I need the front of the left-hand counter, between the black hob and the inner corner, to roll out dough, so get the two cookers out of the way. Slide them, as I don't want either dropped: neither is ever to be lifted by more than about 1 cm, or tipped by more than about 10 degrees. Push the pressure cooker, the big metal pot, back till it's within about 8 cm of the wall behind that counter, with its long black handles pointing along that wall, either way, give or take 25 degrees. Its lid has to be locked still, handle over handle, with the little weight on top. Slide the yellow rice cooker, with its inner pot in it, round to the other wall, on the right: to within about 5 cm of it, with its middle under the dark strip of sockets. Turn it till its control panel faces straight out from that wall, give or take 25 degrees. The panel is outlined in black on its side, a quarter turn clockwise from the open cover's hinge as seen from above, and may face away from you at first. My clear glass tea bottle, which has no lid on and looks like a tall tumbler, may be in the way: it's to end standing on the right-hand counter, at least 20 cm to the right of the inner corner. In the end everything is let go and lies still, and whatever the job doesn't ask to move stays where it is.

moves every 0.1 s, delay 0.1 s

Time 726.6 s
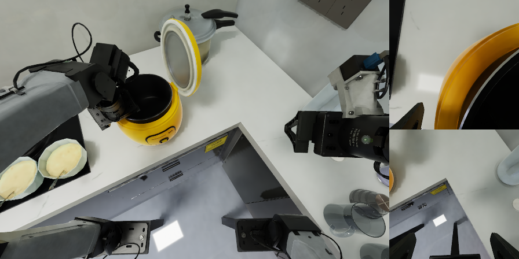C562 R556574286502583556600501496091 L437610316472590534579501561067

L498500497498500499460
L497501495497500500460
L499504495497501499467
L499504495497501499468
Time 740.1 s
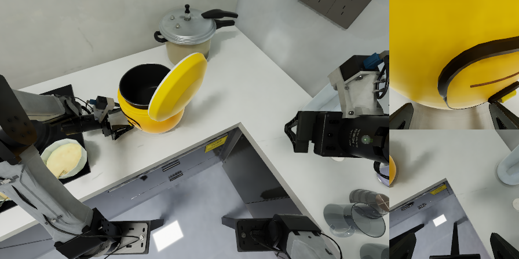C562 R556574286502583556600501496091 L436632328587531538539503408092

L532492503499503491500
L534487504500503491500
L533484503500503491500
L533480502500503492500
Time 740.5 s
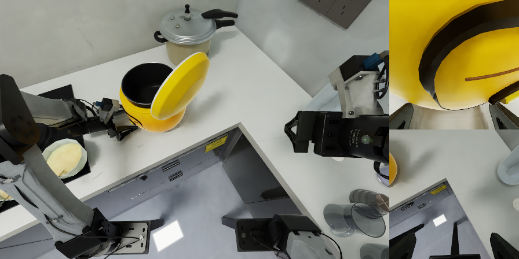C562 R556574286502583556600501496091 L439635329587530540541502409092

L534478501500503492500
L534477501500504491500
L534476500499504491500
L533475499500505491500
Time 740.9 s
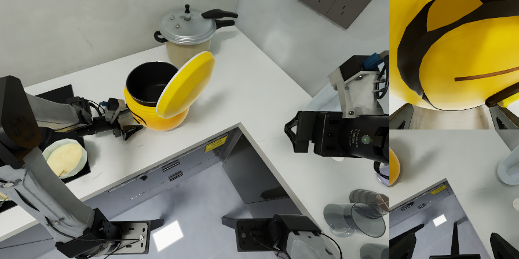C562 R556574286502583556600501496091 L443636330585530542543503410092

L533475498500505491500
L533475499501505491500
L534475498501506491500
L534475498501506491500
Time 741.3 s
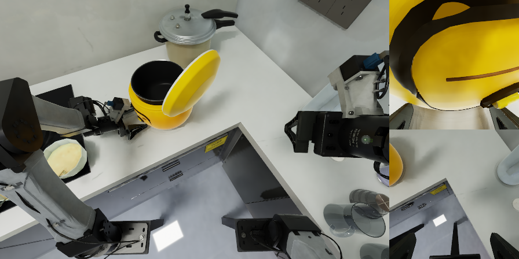C562 R556574286502583556600501496091 L447636331585530544546502411092

L534475497502506492500
L534475497501507492500
L534476496501507492500
L534476497502508492500
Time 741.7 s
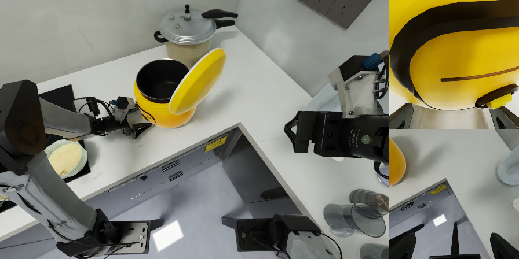C562 R556574286502583556600501496091 L451635332584529546548502412092

L534477496502508492500
L534478495502508493500
L534479494503508493500
L534480494503508493500
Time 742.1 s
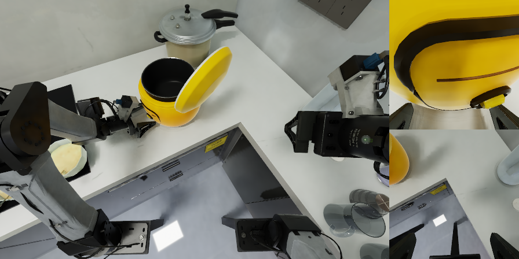C562 R556574286502583556600501496091 L454634333584526548550502413092

L534482494502508493500
L534484493501509493500
L534487493501509494500
L534490493501509494500
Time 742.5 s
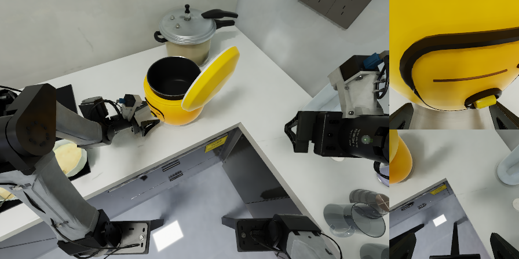C562 R556574286502583556600501496091 L458631333583522551551503414092

L535492492501509494500
L534496491499508494500
L534499491498508495500
L535501491497508495500
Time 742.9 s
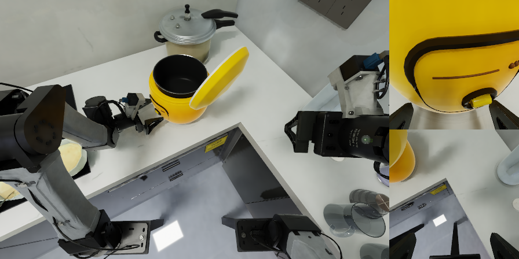C562 R556574286502583556600501496091 L462629334583518552552505415092

L536501491498508496500
L536500491499508496500
L535499491500508497500
L535500490500508497500
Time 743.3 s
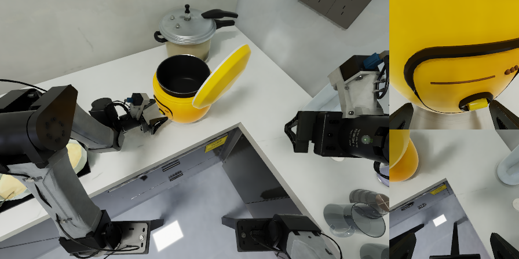C562 R556574286502583556600501496091 L466630335583517554554502416092

L535500490500508497500
L536500490500509497500
L536500491500509498500
L537501490500509498500
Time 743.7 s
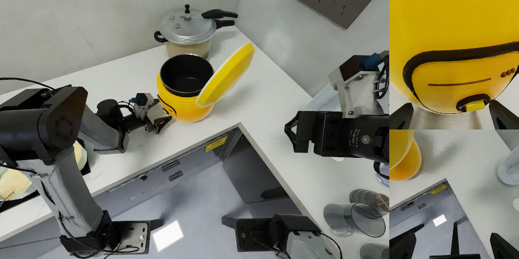C562 R556574286502583556600501496091 L469630336582515555555502417092

L537501490500509498500
L537501490500508498500
L537501490500508499500
L538501490500509499500
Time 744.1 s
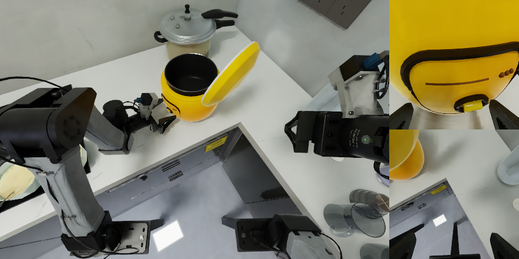C562 R556574286502583556600501496091 L473630336581514556557502418093

L537500490500509499500
L538500490500509499500
L538500490500509499500
L539499491501509499500
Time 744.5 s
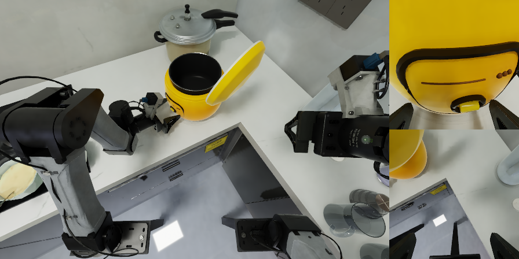C562 R556574286502583556600501496091 L477630337580515558558501419093

L539499491501509499500
L539498491501509499500
L539498492502509499500
L539497492502509499500
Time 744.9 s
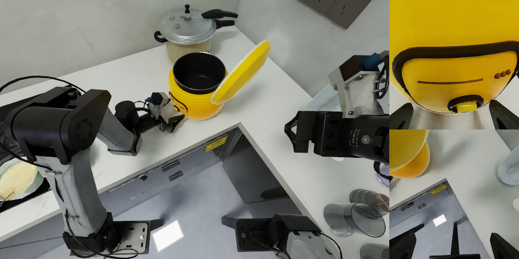C562 R556574286502583556600501496091 L481630337579515559560501420093

L535497491502510499500
L532497491502510499500
L517501498500504500500
L504506505499498501500
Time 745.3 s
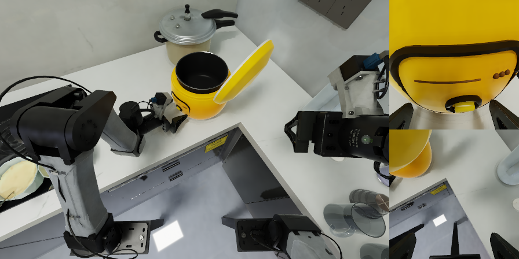C562 R556574286502583556600501496091 L483630337578516560561500421093

L490506502498498501500
L475506500497498501500
L473505504498507501500
L475501509500515501500
L487492516505524501500
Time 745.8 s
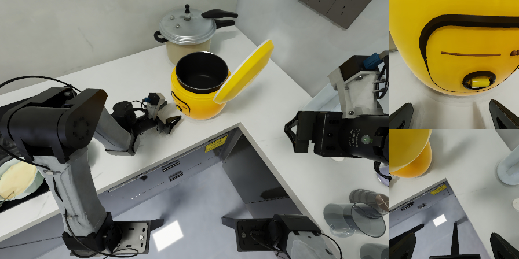C562 R556574286502583556600501496091 L475634338578520559561493421092

L495488519509528501500
L498490516511528500500
L499493514512526500500
L500494511513522500500
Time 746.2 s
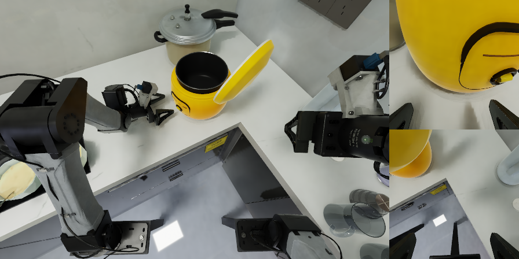C562 R556574286502583556600501496091 L471633345590521539542488410092

L500492512515519500500
L500492510515515500500
L500493510516512500500
L500495507515508500500
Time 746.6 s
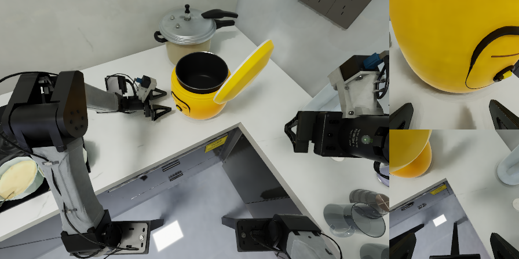C562 R556574286502583556600501496091 L471632347595520523526487404092

L500497506513505500500
L500499504509503499500
L499500504506502499500
L499500504504502499500
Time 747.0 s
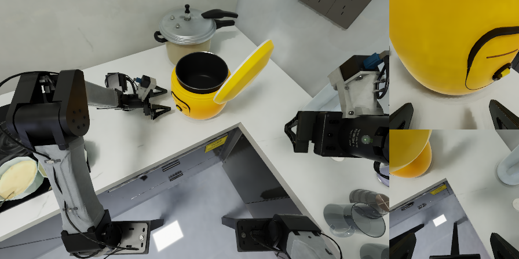C562 R556574286502583556600501496091 L471632348596518521522495403092

L499500504504502499500
L500500503503501500500
hold
hold
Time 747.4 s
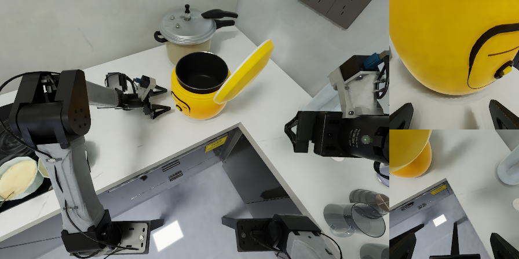C562 R556574286502583556600501496091 L471632349596517520521498402092

hold
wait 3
L502500497500498500500
L504500495500496500500
L508504485494492499500
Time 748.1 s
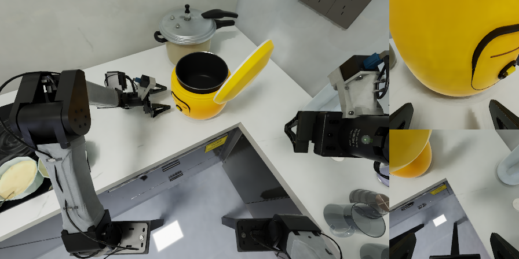C562 R556574286502583556600501496091 L470631350596516522521506402092

L511504480489489499500
L513499478487485499500
L518494479488482499500
L520494485488483498500
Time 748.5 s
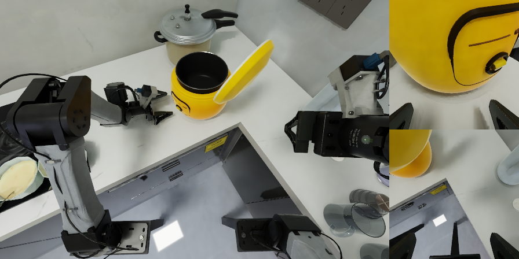C562 R556574286502583556600501496091 L473634344594514531530509405092

L520498492487484498500
L516499501489487499500
L514498506492490500500
L512492506496494500500
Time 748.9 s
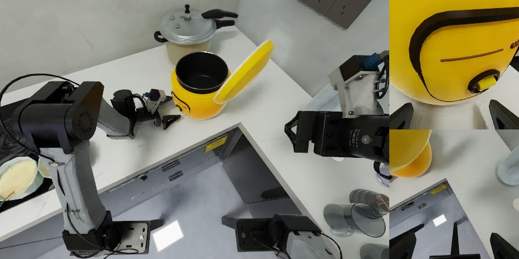C562 R556574286502583556600501496091 L479634341591516538539502408092

L512488504500496500500
L516484504503498500500
L522482504504500499500
L526482504504501499500
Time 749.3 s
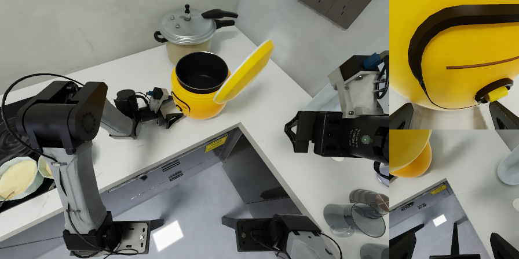C562 R556574286502583556600501496091 L481635343589517542542500409092

L529481505504502499500
L530482506504502499500
L530482506504502499500
L530483505504502498500
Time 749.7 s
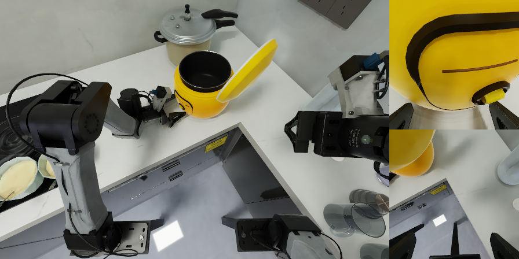C562 R556574286502583556600501496091 L484634344589517543543501410092

L529484506504502498500
L529484505503502498500
L530484506503502498500
L530484506503502499500
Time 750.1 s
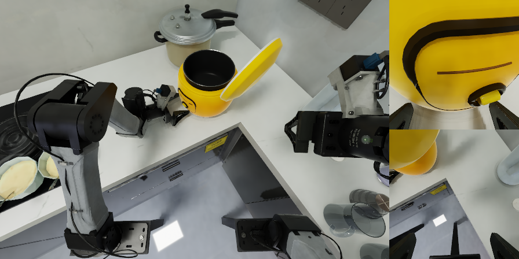C562 R556574286502583556600501496091 L487633345589517543544501410092

L530485506503502499500
L530485505503502498500
L530485505503502498500
L530486505503501498500
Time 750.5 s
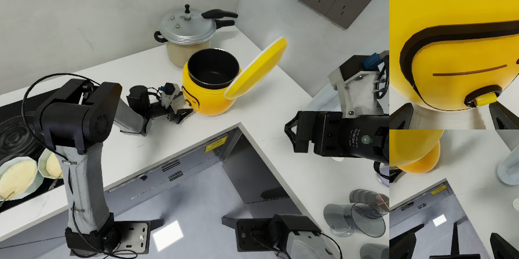C562 R556574286502583556600501496091 L490633347589517543544502410093

L531486505503501498500
L531486505502501498500
L530485505502501498500
L530485505503501498500
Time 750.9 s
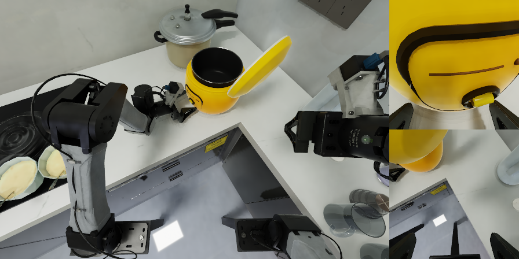C562 R556574286502583556600501496091 L494633349588516544544502410093

L530485505503501499500
L531485505503501498500
L531485506503501498500
L531485505
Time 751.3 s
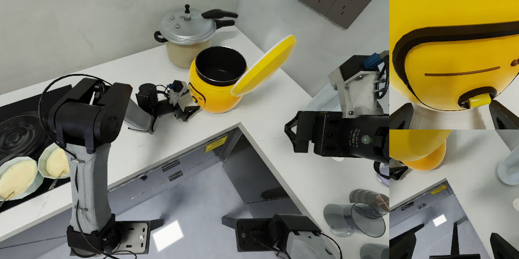C562 R556574286502583556600501496091 L498633351588516544544502410093

L531484505
L531484505
L531484505502500498500
L531484504
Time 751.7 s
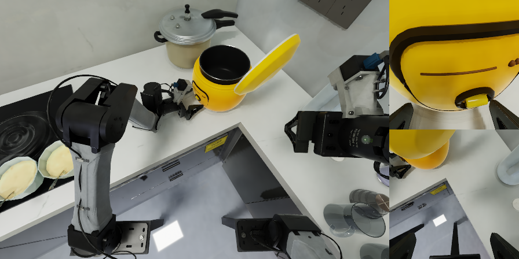C562 R556574286502583556600501496091 L501633352588516544544502410093

L531484505
L531484505502500498500
L531484505503500498500
L531484505503500498500
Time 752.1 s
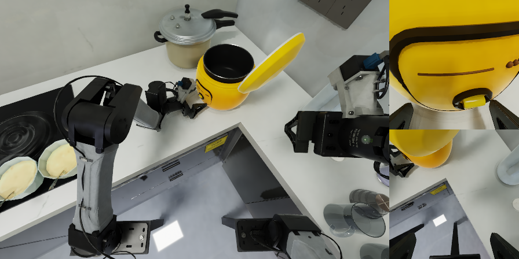C562 R556574286502583556600501496091 L505633354588516545545502411093

L532483505502500498500
L533483505502500498500
L533483505502500498500
L534484505502500497500
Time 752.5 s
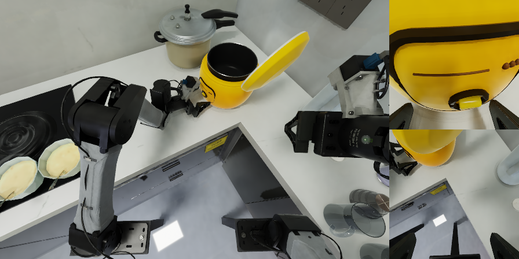C562 R556574286502583556600501496091 L508633356588517545545502411093

L533484505503500497500
L534484505502500497500
L534483505502500498500
L535483505502499498500
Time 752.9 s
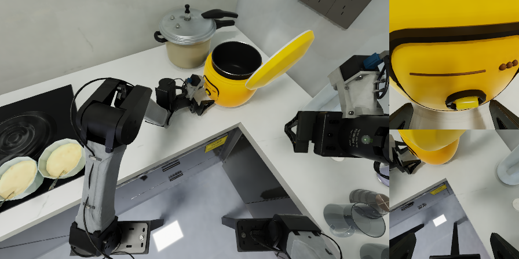C562 R556574286502583556600501496091 L512633358588516545546502411093

L536483505503499498500
L536483505503499497500
L536484505502499497500
L537484505501499497500
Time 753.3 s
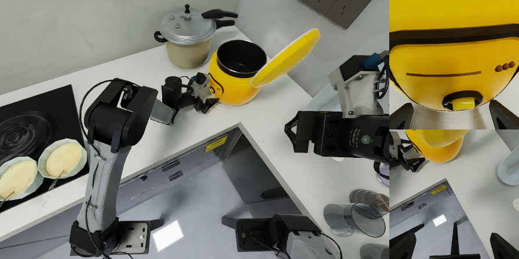C562 R556574286502583556600501496091 L517632360587516546546502411093

L538484505501499497500
L539484505502499498500
L539483505502498498500
L539482506502498497500
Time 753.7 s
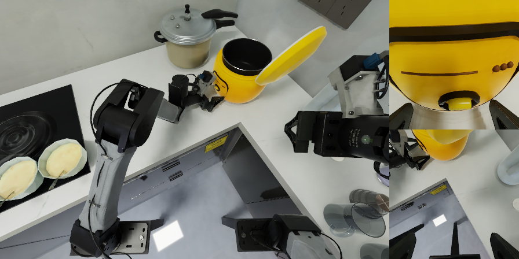C562 R556574286502583556600501496091 L522633362587517546546501411093

L540482506503498497500
L539481505503499497500
L537481503503499497500
L531480501503499497500
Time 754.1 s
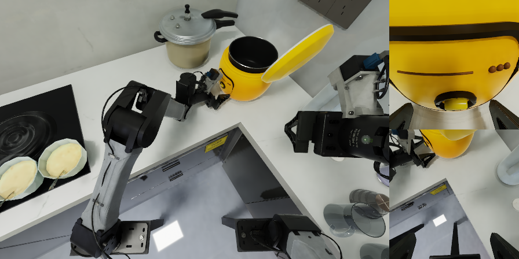C562 R556574286502583556600501496091 L529633366587516547547502412093

L526480499503499497500
L512488503501496498500
L500496509498493499500
L493500507497492500500
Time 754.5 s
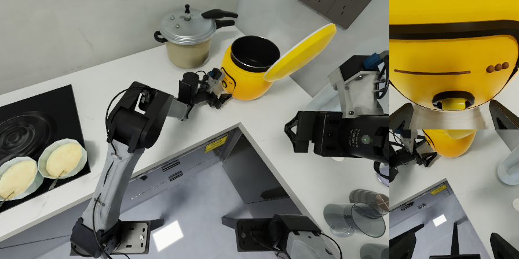C562 R556574286502583556600501496091 L530633366587517547548502412093

L485503506497491500500
L484502505497491501500
L485502501497492501500
L487498501498493500500
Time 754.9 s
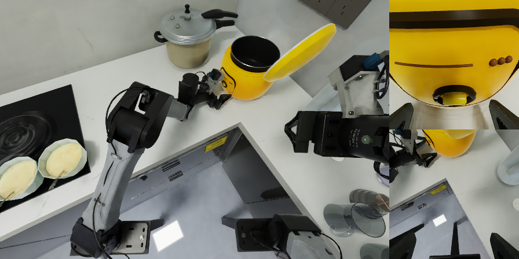C562 R556574286502583556600501496091 L529635366586518548549500413092

L489494503499494500500
L492490504500495499500
L493489504500495499500
L493489503500495499500
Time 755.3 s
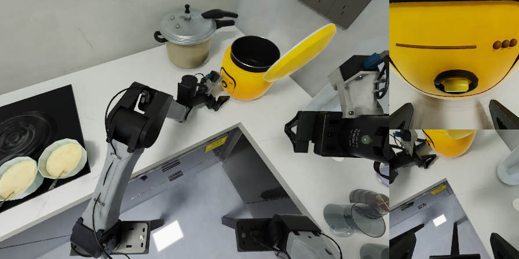C562 R556574286502583556600501496091 L528636365585519549550500413092

L493489504500495499500
L494488504500495499500
L496486504501496499500
L498487503
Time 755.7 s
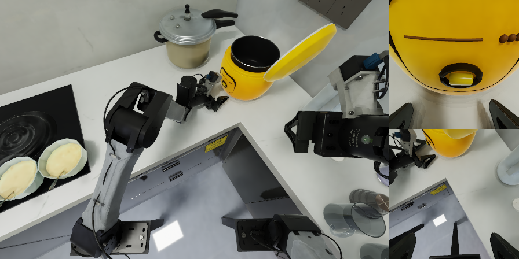C562 R556574286502583556600501496091 L527636366583520551553499415092

L500493501
hold
L500504498
L501503498
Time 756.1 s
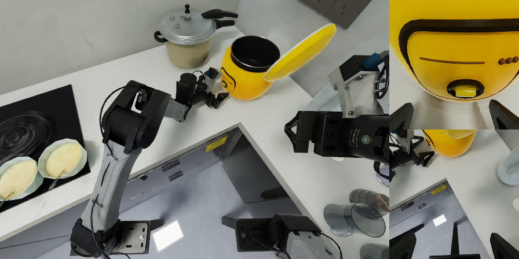C562 R556574286502583556600501496091 L526633367583518553554500416092

L501502499
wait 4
L506501494500499500500
L512501489500496500500
L514501488500495500500
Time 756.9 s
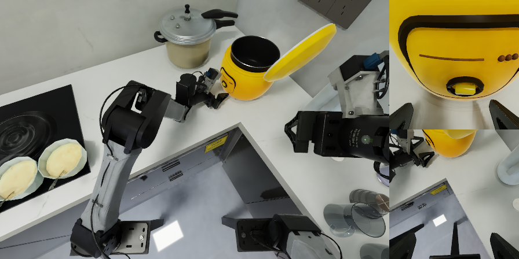C562 R556574286502583556600501496091 L526634366582519554555499417092

L519498487500495500500
L519494493501496499500
L515493499501496499500
L513487502502498498500
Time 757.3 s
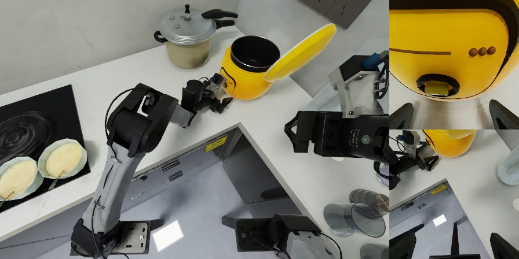C562 R556574286502583556600501496091 L531636362579520557559499419092

L514481502504499497500
L519475504506501496500
L523470506507501496500
L525472509507501496500
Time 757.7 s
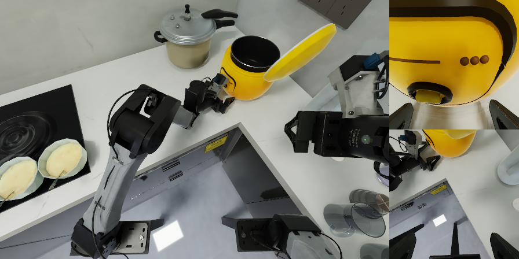C562 R556574286502583556600501496091 L532635363579519559560499420092

L527475511506502496500
L531475513506502496500
L532476514507502496500
L532479513506502496500
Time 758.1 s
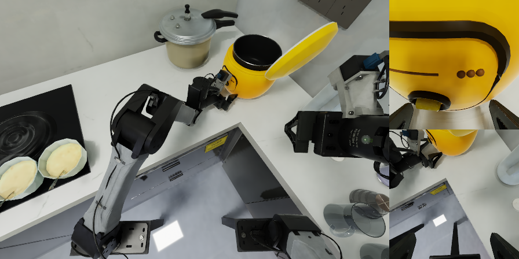C562 R556574286502583556600501496091 L535633365579519559560499420093

L532481513506501496500
L532481513506501496500
L532482512506501497500
L531483512505501497500
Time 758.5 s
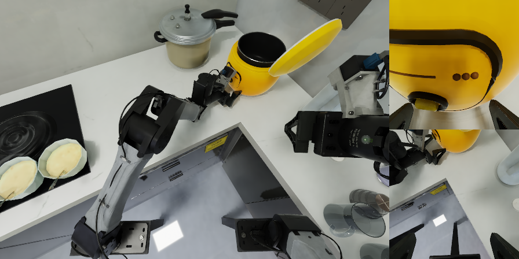C562 R556574286502583556600501496091 L540632369579518559560500420093

L531484511505501497500
L530487510505501497500
L530488510504501497500
L530490509504500497500
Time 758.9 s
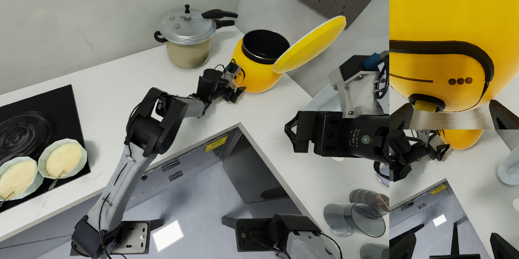C562 R556574286502583556600501496091 L544631374579518559559500420093

L530491509504500497500
L529492508503500498500
L529493508503500498500
L528494507503500498500
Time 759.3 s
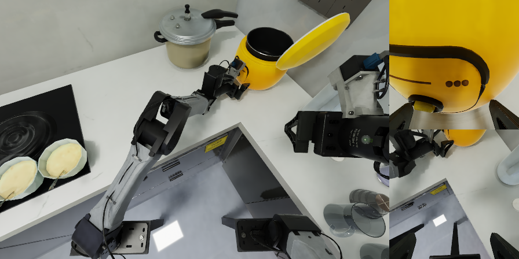C562 R556574286502583556600501496091 L549630378579517559559500420093

L527493506504500497500
L522494502504500497500
L518493498504500497500
L510503499501499499500
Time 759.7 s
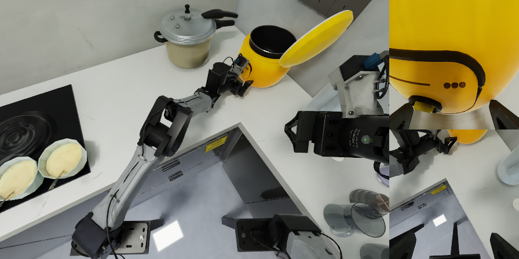C562 R556574286502583556600501496091 L552629381579516559560501420093

L504513502499498501500
L496514498498498502500
L488515494497498502500
L475508481497498502500
L468489470
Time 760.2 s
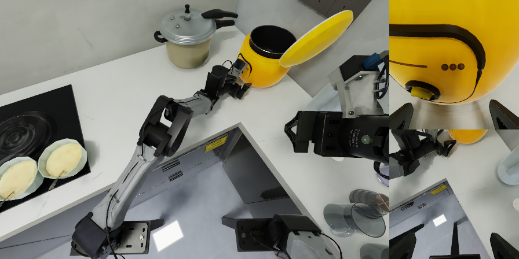C562 R556574286502583556600501496091 L550635378578519559560499420092

L464462464
L462447463503499498500
L469454468503500499500
L477469474
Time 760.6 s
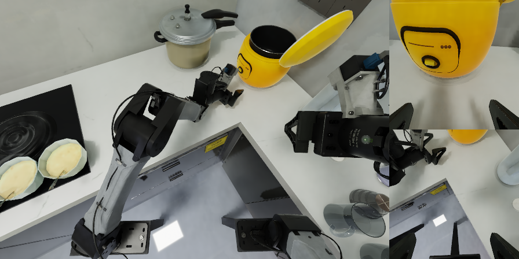C562 R556574286502583556600501496091 L538626365577520560562499421092

L487489484
L494501492
L499503496
L500500498
